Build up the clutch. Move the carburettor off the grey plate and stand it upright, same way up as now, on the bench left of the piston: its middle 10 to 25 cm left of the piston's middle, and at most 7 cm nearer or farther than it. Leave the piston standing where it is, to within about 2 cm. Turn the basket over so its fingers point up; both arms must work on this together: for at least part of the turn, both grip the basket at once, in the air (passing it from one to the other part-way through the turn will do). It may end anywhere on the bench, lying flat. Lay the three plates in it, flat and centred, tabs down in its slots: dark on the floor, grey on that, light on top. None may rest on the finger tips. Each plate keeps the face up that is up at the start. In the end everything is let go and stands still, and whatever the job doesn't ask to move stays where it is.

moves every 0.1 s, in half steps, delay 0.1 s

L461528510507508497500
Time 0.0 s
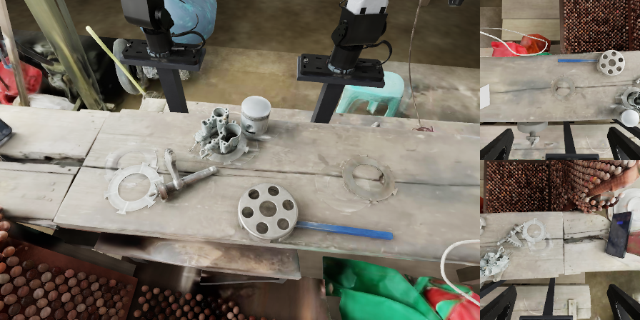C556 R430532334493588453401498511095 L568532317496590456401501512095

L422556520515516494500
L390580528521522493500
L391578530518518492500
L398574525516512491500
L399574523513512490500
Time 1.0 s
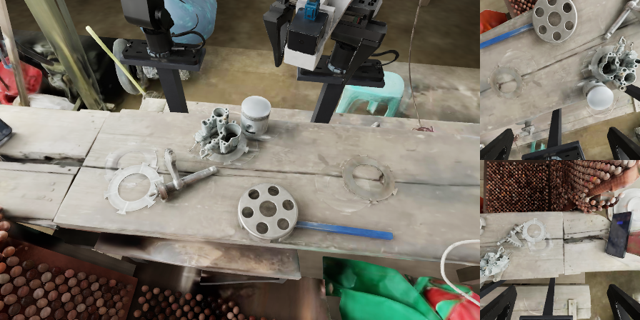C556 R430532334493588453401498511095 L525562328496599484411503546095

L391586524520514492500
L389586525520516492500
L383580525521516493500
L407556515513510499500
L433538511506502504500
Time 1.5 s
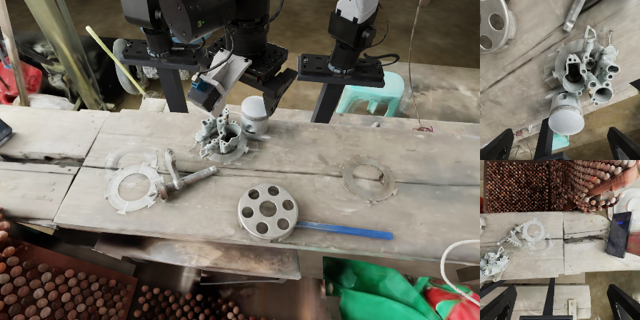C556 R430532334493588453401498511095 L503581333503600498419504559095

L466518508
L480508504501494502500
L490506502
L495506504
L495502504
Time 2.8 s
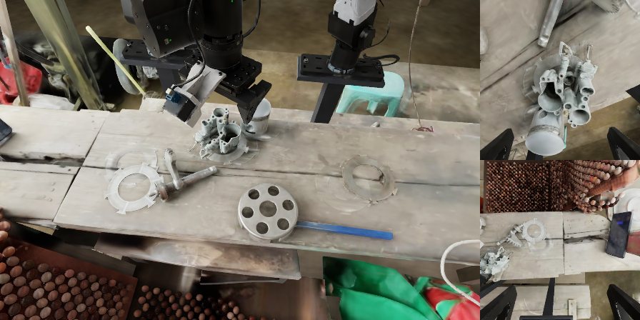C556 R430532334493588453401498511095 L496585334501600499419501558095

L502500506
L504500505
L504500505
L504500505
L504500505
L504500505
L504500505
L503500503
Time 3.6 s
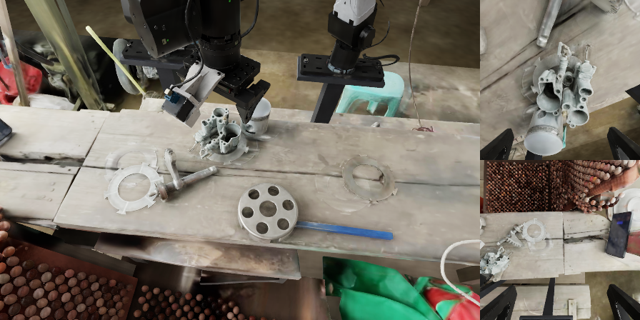C556 R430532334493588453401498511095 L496585334501600499419501558095

hold
hold
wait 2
L499524503
L495548504
L496572506
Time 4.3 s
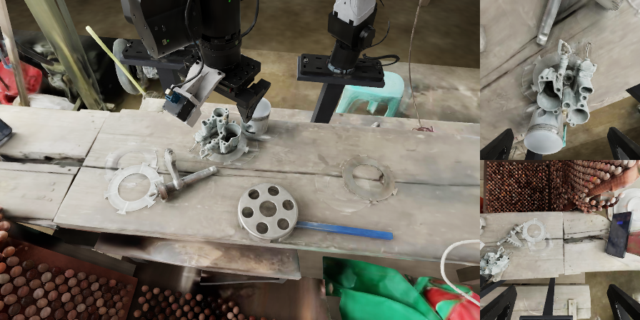C556 R430532334493588453401498511095 L496586334502600500419502558095

L498586505
L497574499
L494556496
L493536494496500506500
L496528495
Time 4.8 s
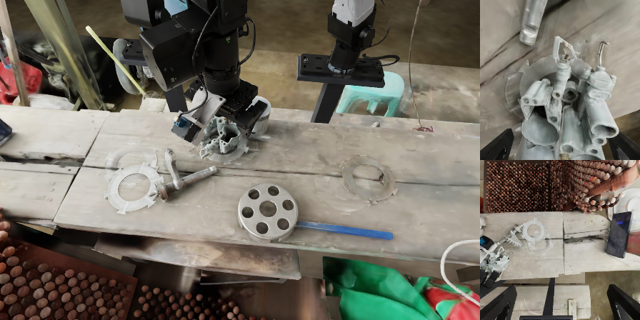C556 R430532334493588453401498511095 L496599336503600501419502558095

L499520498499500503460
L503516501500500500460
L503514503500500500480
L503514503502500499483
L504514505502500499483
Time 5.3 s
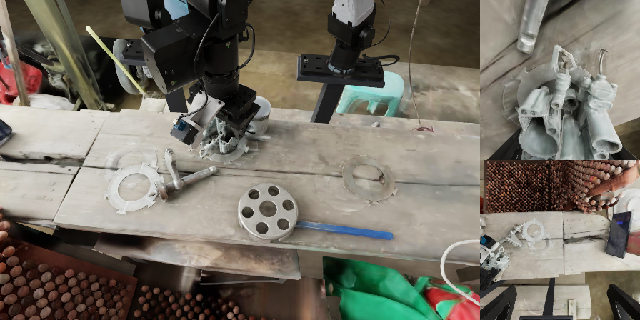C556 R430532334493588453401498511095 L495600335502600499419502558072

L506512504502500499483
L503514503
L503514503
L503512503
L503514503
L503514503
L503514503
L503514503
L503514503
L506512504
L506512504
L506514504
L506512504
L506512504
L506512504
L506512504
L506514504
L506512504
L504508505
L504504505
L506490504
L506476504
L503434503
L503392503
L509362501499502503490
L516350498496504506490
L566376503496528506490
L610404504497550503490
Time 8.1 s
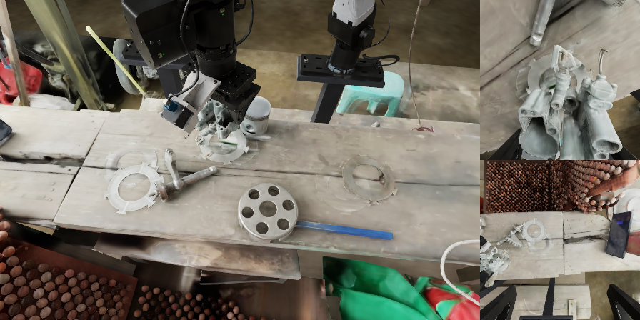C556 R430532334493588453401498511095 L495587335503600502420502559072

L648434501497568503490
L660456500498578501490
L654466501496588502490
L646468496493592505490
L637486495492594506490
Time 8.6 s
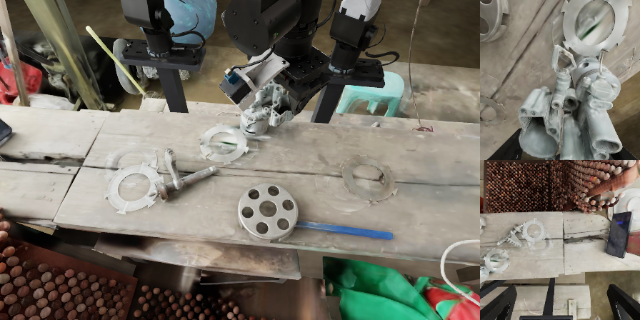C556 R430532334493588453401498511095 L524580335503600504443498582072

L633502497492592506490
L603546498493582505490
L577578492492570506490
L536578487487552505490
L510562476483536507490
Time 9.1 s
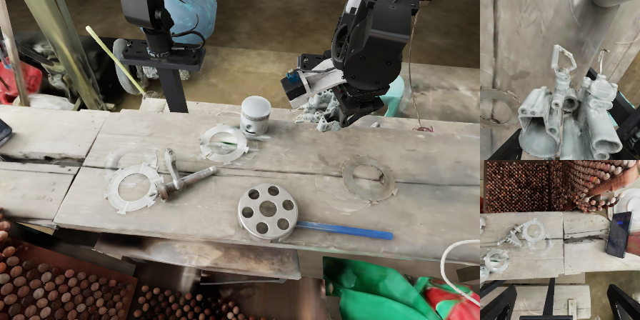C556 R430532334493588453401498511095 L548591338503600508480493598072

L492540466482522508490
L492530466485512506490
L494520474489508505490
L497512482491506504490
L499508487493504503490
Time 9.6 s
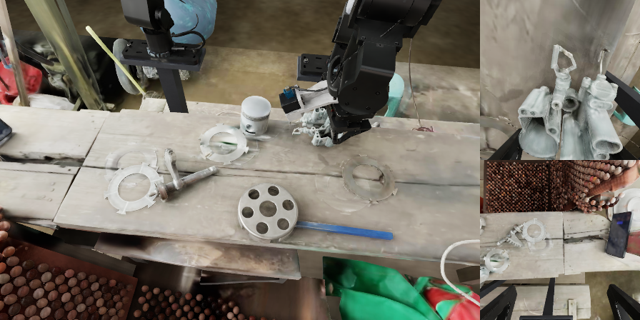C556 R430532334493588453401498511095 L548600336502600504491496600072

L499510487493504503490
L499512487493504503490
L499510487493504503490
L499510487493504503523
L499510487493504503523
L499508487493504503517
L499498492494502502500
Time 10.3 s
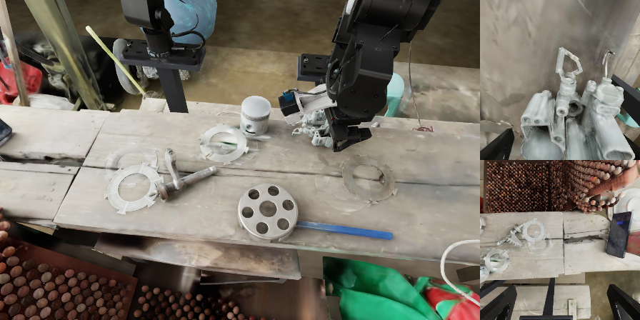C556 R430532334493588453401498511095 L548602335501600502492498600094

L500496496
L500496500
L501496502
L502496504
L502496504
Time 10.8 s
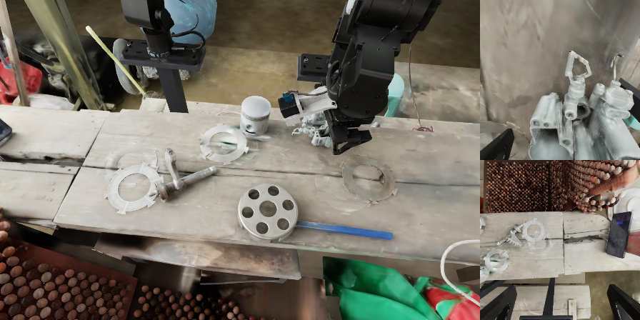C556 R430532334493588453401498511095 L548602334501600500492500600094

L502496506
L502496506
L502496506
L502494504
L502494504
L502494504
L502494504
L502494504
L502494504
L502494504
L501496502
L500496500
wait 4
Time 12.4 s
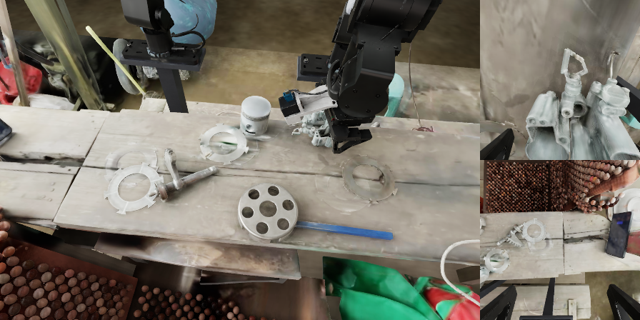C556 R430532334493588453401498511095 L548602334501600500493500600094

hold
hold
hold
L500490500
L500480500
L499436498
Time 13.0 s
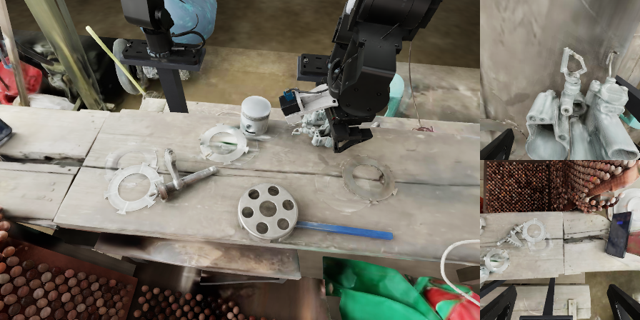C556 R430532334493588453401498511095 L548601335501600500493500600094

L498396494
L484382478497494503492
L476394480500488506492
L453442470503474512472
L432476457503460518476
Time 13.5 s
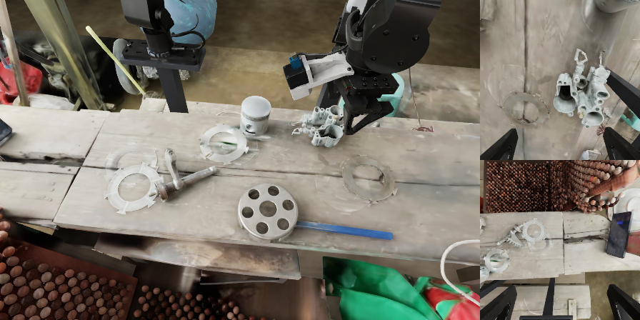C556 R430532334493588453401498511095 L546583330498600495490505599081

L406506431500446526481
L389514410495438530493
L374516386487430536500
L367516373481426538500
L372534376480430536500
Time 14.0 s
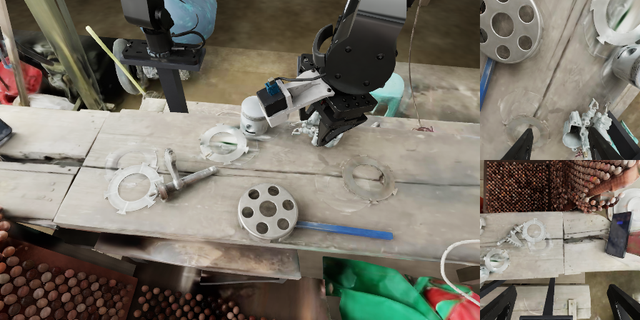C556 R430532334493588453401498511095 L530584318487599493461501592056

L378548380482436534500
L409550406485454526500
L435542427487470521500
L456522447486482514500
L467516462489490511500
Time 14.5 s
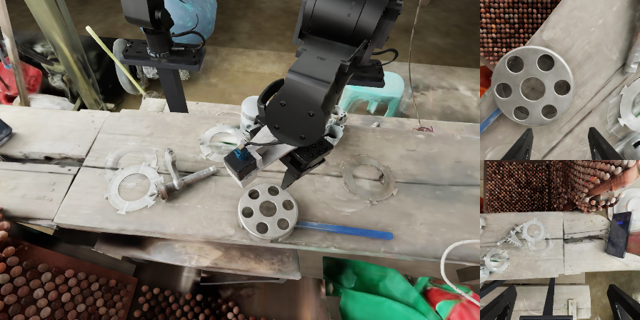C556 R430532334493588453401498511095 L515594304479596483436500577056

L474514474494494507500
L480514482495496504500
L481512486
L481510486
L485512489
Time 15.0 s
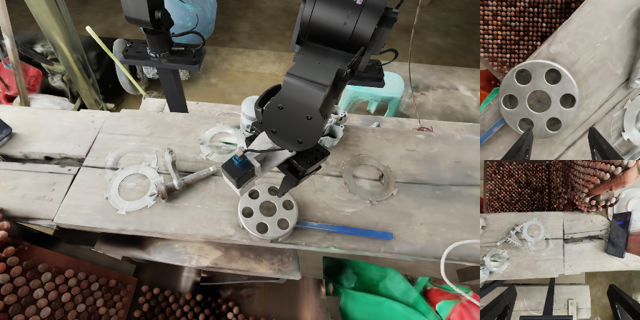C556 R430532334493588453401498511095 L514594301477595479434500575056

L485512489
L485512489
L485512489
L485512491
L485512491
L485512491
L485512491
L485512491
L488512492
L492508492
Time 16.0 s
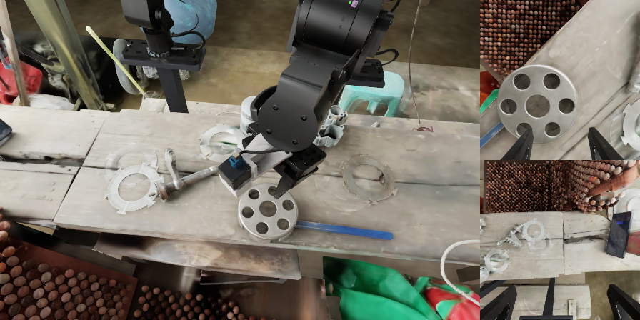C556 R430532334493588453401498511095 L512595301476595479434500575056

L498502494
L500500496
L500500496
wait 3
L492514492
L484528487
L481536486
